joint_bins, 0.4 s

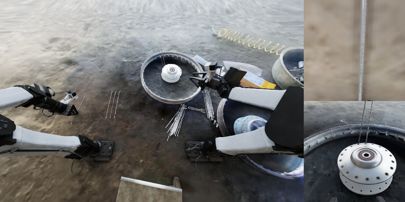R joints -16 98 45 21 -64 -28, 408 -266 143, 61 76 -23, 78 -63 -2, 39. L joints 43 100 57 -48 -1 49, 205 503 13, -2 0 -100, -11 -99 0, 23. Camera 50 -9 562, 41 0 -91, 1 -100 0

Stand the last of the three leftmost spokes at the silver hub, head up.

128 128 128 128 128 128 109 128 128 128 127 128 129 53
